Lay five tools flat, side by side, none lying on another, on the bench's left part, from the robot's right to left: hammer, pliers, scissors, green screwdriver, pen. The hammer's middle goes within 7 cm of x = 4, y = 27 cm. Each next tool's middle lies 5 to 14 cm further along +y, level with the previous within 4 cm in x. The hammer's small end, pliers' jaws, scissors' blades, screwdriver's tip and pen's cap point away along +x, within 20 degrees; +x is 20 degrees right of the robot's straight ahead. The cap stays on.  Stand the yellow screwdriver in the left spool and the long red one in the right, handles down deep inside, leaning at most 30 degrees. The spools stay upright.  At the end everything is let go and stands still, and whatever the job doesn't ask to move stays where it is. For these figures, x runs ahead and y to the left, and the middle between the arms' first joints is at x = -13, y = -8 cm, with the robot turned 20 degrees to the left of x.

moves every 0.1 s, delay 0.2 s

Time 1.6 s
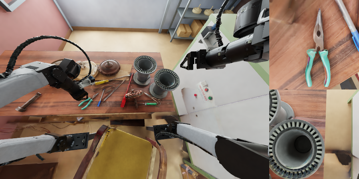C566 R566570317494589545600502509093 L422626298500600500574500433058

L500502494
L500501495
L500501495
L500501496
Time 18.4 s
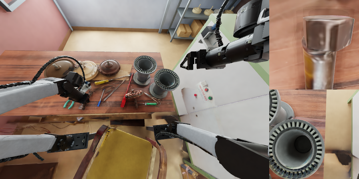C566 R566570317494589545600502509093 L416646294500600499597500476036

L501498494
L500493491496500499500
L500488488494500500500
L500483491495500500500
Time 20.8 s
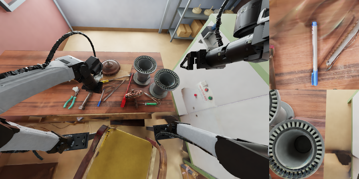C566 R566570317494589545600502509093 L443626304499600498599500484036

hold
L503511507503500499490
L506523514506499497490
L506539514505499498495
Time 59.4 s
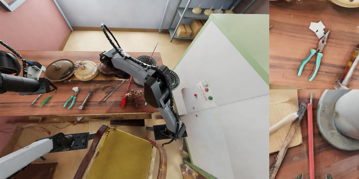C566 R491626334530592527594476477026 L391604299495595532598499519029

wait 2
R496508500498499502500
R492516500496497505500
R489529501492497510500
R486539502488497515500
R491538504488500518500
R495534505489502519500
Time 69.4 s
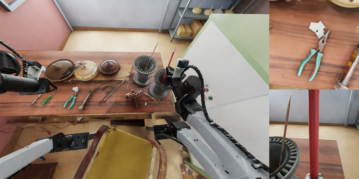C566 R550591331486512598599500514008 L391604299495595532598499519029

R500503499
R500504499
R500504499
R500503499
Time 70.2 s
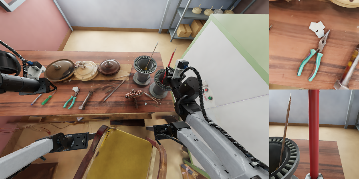C566 R550591331486510599599500514008 L391604299495595532598499519029

R500501500500500500525
R500501500500500500519
R500504499
R500505499
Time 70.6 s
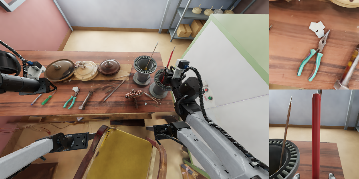C566 R550590331486509599599500514032 L391604299495595532598499519029

R500506499
R501512489494500499500
R502520479489500499500
R501523460487497497500
R498527447484495495500
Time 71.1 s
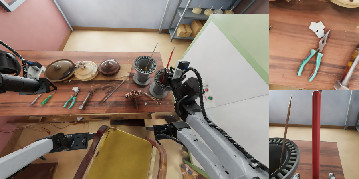C566 R551591330486510599599500514032 L391604299495595532598499519029

R486533432482486490500
R474541424479478485500
R463553422475468478500
R459559422472463472500
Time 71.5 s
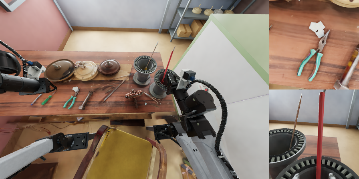C566 R550589313481511598598497520032 L391604299495595532598499519029

R466559434472461470500
R473558444474460471500
R497565469475470471500
R509568484475474472500
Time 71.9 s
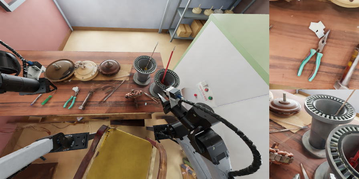C566 R538601292454537581582483555032 L391604299495595532598499519029

R521564492478481476500
R525559495482484480500
R520543493486491489500
R514529493488498496500
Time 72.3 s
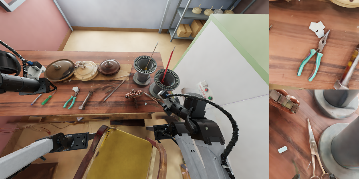C566 R545623290459571558568481571032 L391604299495595532598499519029

R505511495494499500500
R500504497497499502500
R497501496
R496501496498498502500
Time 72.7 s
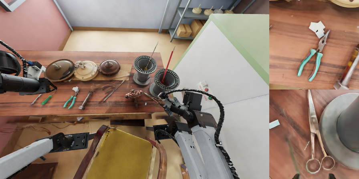C566 R550632289464580548566485574032 L391604299495595532598499519029

R495501495498498502500
R495501495498498503500
R496501495498499502500
R497502495498499502500
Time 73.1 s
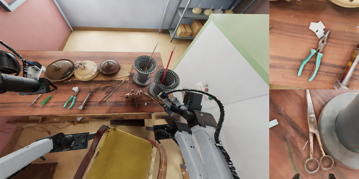C566 R550632289464580548566485574032 L391604299495595531598499519029

R498502496
R498502497
R499501498
hold
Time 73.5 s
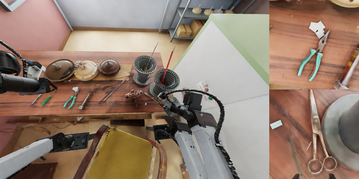C566 R550632289462580547565487575032 L391604299495595531598499519029

hold
hold
hold
R501503507501502500481
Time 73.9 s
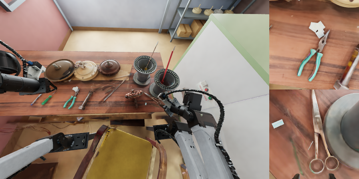C566 R549632288462580546565487575032 L391604299495595531598499519029

R500506513503504500481
R499511518504504500490
R497512522505503499500
R499512524505503498500
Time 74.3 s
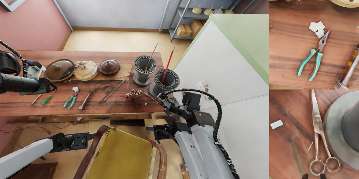C566 R549634289461580546566489575014 L391604299495595531598499519029

R499511524505503498500
R500509522505503498500
R500507519504502498500
R501505515504502498500
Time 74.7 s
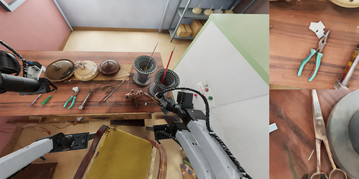C566 R547640292461581544566491575014 L391604299495595531598499519029

R501505511503501498500
R501504509504501498500
R501504509504501498500
R502504507503501498500
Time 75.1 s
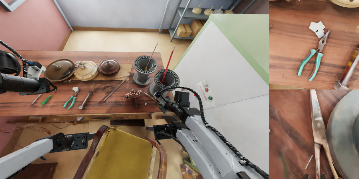C566 R546644293461581543566492575014 L391604299495595531598499519029

R502505504501501498500
R502502504
R502501504
R503501503
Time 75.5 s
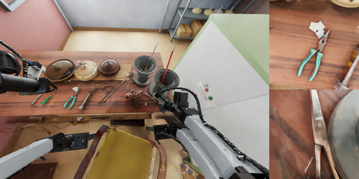C566 R546645294461581544566491575014 L391604299495595531598499519029

R503501503
R503501503
R503501503
R502501502
R502501501
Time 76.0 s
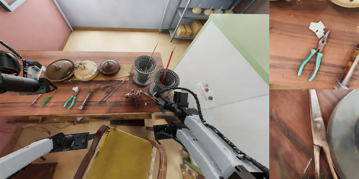C566 R546645294461581544566491575014 L391604299495595531598499519029

hold
hold
hold
hold
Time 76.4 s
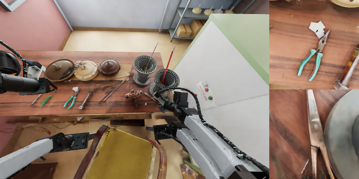C566 R546645295462581545566489574014 L391604299495595531598499519029

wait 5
R500503499
R500504499
R500504499
R500504498
R500504497
R500504496
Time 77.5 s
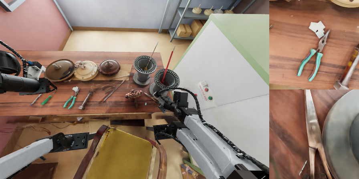C566 R546645295462580546566488574014 L391604299495595531598499519029

R500504496
R500504496
R500504496
R500504495
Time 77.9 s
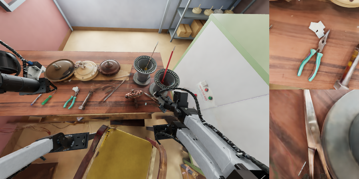C566 R546645296462580547566488574014 L391604299495595531598499519029

R500504495
R500504495
R500504495
R500504495
R500504495
R500503495498500500487
R500502495498500500487
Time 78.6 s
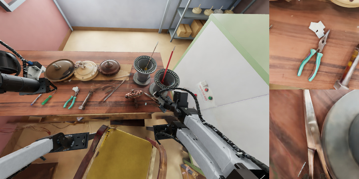C566 R546645296462580547566488574014 L391604299495595531598499519029

R501501496
R501500497
R501501497
R501501497
R501501497
R501501497
R501501497
R501502497
R500501498
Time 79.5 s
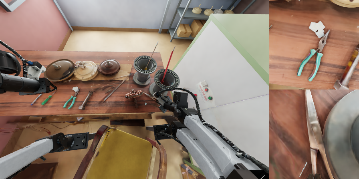C566 R546645295462580547566488574004 L391604299495595531598499519029

hold
hold
R500498497498502500498
R500496495497503501498
R499492496498505501498
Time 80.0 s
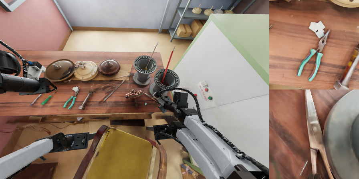C566 R546645295462580546566488574004 L391604299495595531598499519029

R497488499500506501498
R499482504503513501498
R503478509504520500498
R492467513511513503498
